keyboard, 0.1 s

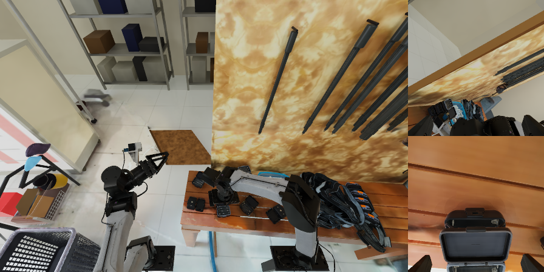R 78 796 289, 1 100 0, 100 -1 10, 86. L -160 522 364, 76 -5 65, 28 -87 -40, 87. Camera 854, -1 74 67, 100 2 0

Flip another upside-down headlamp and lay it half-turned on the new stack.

R> a3 r2 q1
